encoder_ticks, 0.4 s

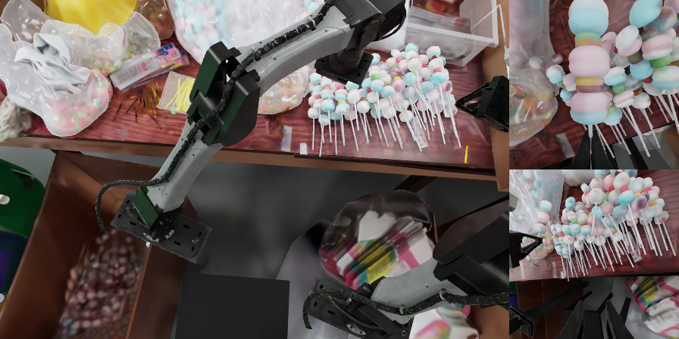R joints -15 104 105 -77 -32 -16, 391 -244 241, 34 46 -82, 16 -89 -43, 22. L joints -31 132 128 -73 -7 -28, 436 -10 133, 25 -2 -97, -4 -100 1, 3. Camera -65 -25 814, 32 14 -94, 40 -92 0
1873,3231,3247,1169,1681,1870,22,1696,3547,3502,1216,1974,1731,3

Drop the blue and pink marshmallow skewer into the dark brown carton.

1873,3231,3247,1169,1681,1870,22,1696,3524,3487,1233,1972,1731,1
